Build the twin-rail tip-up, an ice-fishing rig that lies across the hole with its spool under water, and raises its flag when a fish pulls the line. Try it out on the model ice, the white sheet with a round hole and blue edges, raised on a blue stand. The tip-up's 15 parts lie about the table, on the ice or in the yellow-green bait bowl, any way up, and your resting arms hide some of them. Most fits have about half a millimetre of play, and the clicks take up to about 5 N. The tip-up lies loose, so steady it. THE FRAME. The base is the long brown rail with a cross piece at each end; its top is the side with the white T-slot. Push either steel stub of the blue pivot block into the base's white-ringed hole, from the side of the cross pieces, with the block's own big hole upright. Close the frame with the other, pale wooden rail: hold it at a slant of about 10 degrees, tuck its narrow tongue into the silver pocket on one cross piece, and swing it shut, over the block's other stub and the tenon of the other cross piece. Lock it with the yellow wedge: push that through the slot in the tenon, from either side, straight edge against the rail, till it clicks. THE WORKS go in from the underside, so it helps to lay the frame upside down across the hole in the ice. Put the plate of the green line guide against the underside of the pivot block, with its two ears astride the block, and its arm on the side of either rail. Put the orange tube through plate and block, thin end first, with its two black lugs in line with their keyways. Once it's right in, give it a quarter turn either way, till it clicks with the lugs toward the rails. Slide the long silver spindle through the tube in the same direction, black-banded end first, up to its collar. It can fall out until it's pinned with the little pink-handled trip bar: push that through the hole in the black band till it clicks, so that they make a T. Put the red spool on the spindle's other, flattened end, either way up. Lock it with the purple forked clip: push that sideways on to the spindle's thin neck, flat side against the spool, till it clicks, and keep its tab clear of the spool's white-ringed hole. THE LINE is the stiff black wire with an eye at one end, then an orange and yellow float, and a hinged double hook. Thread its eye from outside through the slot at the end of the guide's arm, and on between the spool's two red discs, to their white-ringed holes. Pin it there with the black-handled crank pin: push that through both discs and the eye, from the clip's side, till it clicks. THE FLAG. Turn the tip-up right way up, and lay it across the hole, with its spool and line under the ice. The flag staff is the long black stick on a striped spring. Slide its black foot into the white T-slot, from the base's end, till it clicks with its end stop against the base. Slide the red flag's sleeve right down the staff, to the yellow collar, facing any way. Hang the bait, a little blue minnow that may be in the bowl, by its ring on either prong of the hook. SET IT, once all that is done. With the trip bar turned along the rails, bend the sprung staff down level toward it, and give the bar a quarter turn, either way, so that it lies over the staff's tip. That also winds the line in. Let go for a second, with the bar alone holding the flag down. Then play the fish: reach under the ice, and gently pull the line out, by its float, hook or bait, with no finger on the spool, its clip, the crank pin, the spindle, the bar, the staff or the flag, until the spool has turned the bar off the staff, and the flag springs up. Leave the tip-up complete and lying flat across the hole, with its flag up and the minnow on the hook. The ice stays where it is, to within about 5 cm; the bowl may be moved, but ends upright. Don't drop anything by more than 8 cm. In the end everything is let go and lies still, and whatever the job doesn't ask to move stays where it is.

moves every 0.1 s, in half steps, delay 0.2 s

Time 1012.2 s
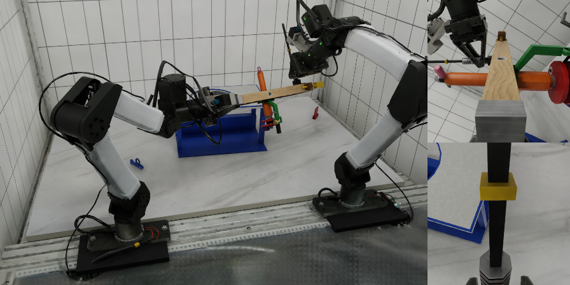C529 R560597535472570565590496543030 L517603501591499541522586454024

R497498497 L496498507500494500490
R497498497 L496498507500494500490
R498490489500498502500 L496498507
R498480483499496504500 L496498507
R501476476 L497498505
R507474471 L497498505
R509476467 L497500503
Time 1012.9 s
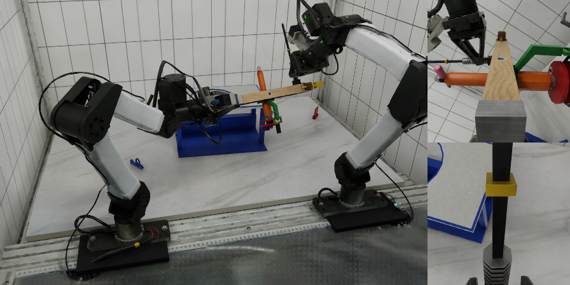C529 R561595534471570566590496544030 L516603502591499542522586454024

R512476464
R508486473
R504496482
R502506490
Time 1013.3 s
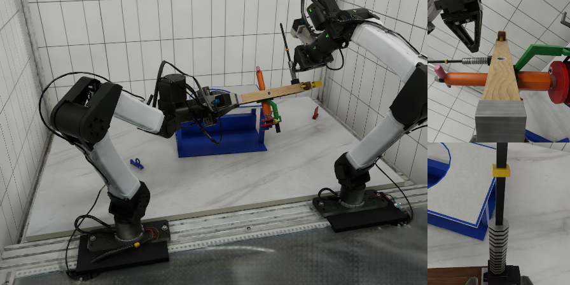C529 R562589530470569566589496545030 L516603502590499543523586454024

R501506494
R501504496
hold
hold
